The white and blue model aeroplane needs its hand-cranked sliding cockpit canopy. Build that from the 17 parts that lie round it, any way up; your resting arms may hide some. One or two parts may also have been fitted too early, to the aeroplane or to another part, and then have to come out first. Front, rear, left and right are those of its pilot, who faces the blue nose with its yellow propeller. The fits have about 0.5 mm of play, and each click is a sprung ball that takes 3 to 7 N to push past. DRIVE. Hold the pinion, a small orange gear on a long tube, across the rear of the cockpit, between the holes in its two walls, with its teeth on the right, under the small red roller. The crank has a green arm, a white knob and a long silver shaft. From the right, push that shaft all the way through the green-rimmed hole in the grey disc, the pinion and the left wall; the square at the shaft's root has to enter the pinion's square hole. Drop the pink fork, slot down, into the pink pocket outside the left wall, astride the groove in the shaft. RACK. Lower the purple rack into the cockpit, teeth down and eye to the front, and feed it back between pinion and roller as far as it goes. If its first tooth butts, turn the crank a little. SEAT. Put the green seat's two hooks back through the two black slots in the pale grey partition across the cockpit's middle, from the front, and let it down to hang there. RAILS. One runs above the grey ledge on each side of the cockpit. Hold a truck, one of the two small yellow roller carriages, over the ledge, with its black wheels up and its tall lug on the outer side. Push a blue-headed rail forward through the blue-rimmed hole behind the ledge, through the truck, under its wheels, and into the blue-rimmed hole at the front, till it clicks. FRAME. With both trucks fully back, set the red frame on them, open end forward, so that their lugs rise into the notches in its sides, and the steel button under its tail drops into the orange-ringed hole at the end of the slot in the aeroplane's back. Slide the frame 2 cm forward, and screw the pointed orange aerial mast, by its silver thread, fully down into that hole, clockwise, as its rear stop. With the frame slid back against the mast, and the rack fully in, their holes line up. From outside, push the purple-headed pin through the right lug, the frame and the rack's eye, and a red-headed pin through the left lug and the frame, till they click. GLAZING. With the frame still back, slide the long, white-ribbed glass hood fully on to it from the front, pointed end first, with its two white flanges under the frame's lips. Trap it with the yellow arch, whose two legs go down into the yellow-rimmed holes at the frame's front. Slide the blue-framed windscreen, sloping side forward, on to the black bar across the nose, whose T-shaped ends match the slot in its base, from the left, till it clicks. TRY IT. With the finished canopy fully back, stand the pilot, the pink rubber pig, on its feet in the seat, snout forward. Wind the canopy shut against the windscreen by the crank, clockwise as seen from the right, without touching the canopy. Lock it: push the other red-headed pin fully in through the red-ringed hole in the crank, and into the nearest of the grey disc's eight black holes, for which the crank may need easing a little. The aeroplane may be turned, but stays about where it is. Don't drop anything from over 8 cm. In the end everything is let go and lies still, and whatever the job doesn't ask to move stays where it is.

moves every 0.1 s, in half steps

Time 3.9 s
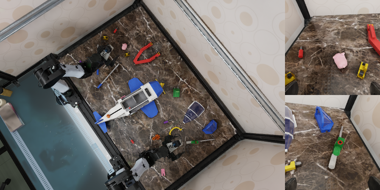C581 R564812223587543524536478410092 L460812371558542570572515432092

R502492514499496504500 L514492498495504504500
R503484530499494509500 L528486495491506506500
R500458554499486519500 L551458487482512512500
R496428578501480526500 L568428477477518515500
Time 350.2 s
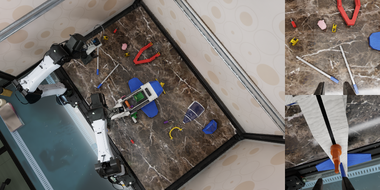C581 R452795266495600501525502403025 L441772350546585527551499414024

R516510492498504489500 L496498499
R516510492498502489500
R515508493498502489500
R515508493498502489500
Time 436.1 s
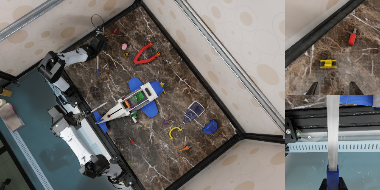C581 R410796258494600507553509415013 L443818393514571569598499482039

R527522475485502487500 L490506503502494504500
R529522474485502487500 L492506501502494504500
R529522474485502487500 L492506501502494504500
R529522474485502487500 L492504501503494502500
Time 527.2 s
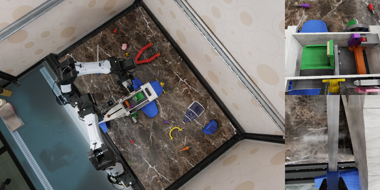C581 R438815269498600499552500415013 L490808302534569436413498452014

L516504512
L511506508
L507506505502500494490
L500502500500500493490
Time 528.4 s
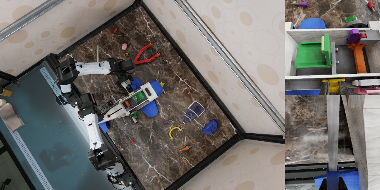C581 R438815269498600499552500415013 L489810301535568435412499452014

L494492498
L494492498
L494492498
L494492498
L494492498
L494492498
L496492499
L500492500
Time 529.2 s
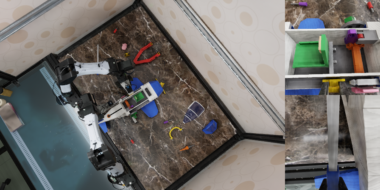C581 R438815269498600499552500415013 L488810301535568435413499451014

L502494501
hold
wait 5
L498496496504500498490
L495494494
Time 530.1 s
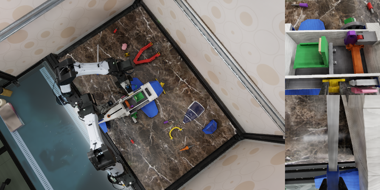C581 R438815269498600499552500415013 L488809300535568436413499451014

L490496490
L489500492
L487504493
L486506492
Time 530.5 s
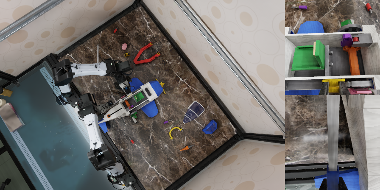C581 R438815269498600499552500415013 L486808299537568437413502451014

L484506491
L479506488
L476508485
L500500500500500500490
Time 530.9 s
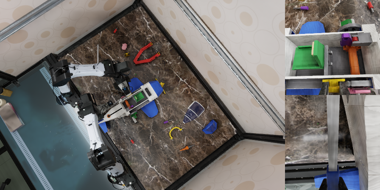C581 R438815269498600499552500415013 L486807299540568438413506451014

L500500500500500500490
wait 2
L504502501497500505490
L509502504495502507490
L509502504495502507490
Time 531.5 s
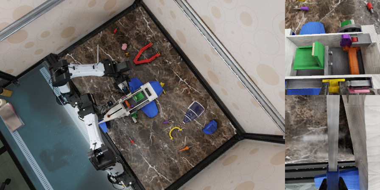C581 R438815269498600499552500415013 L486806299539568438413505451014

L513510507493502510490
L513518507492502511490
L514524505493502510490
L510524500494504505490
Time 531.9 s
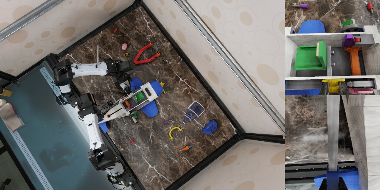C581 R438815269498600499552500415013 L487808300536569438413501451014

L506520499493504503490
L507514500494504501490
L507512500
L508510499
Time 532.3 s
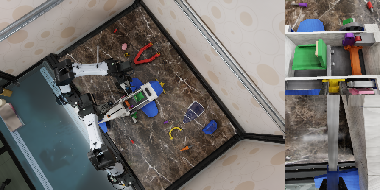C581 R438815269498600499552500415013 L487808300535569437413500451014

L508510499
L509508501
L509508501
L509508501
L508510499
L508510499
L506508499
L506504499
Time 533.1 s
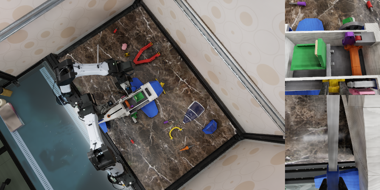C581 R438815269498600499552500415013 L487809299534569437412499452014

L506504499
L506504499
L506504499
L506504499
L506502499
L506502499
L506502499
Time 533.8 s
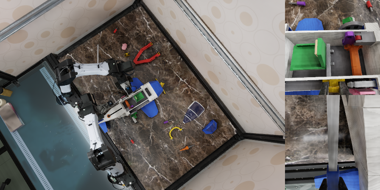C581 R438815269498600499552500415013 L487810299534569436412498452014

L506502499
L506502499
L504498498
L503498500
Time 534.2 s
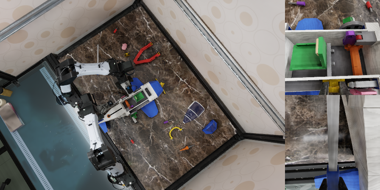C581 R438815269498600499552500415013 L488810300533569435412498452014

L503498500
L503498500
L503496500
L504496501
L502496501501498496490
L502496501
L503496500
L503496500
L503496500
L502496501
L502496501
L502496501
L503496500
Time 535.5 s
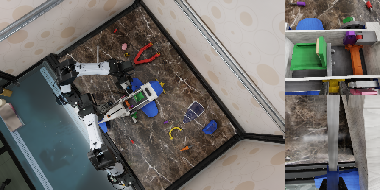C581 R438815269498600499552500415013 L488810300534568435412498452014

L502496501
L500496500
L500494500
L500496500
L500494500
L500494500
L500494500
L500494500
L500494500
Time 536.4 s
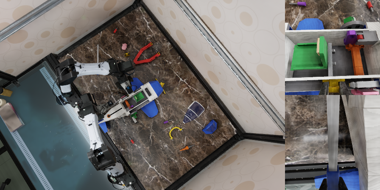C581 R438815269498600499552500415013 L488810300534568435412499452014

L500496500
L500494500
L500496503
L500496503
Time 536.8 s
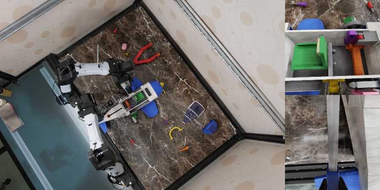C581 R438815269498600499552500415013 L488810300535568435413499452014

L500496500
L500494500
L500496500
L500496503
L500496500
L500496500
L500496500
L500496503
L500496503
L500496500
L500494500
L500490500
L500490503
L499490502
L500490500
L500490500
L500490500
L499492502
L500490500
L500490500
L500490500
L499492502
L500490503
L500492500
L500492500
L500492500
L500492500
L500492500
L500492500
L499492502
L499492502
L499492502
L500494500
L500494500
L500496500
L500496500
L500496500
L499496502
L499496502
L499496502
L500496500
L500496500
L500496500
R504500505503498500500 L500496500
R509500509504498498500 L500496500
R511500513507498497500 L500496500
